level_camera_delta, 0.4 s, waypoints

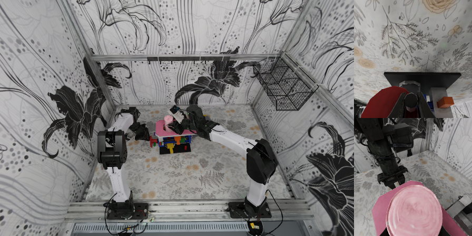R -42 658 512, -82 42 38, 45 7 89, 40. L -189 812 512, 41 91 1, -7 2 100, 14. Camera 895, 0 77 64, 100 1 0

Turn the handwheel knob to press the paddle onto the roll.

R500500500501500500460 L504480510504500497486
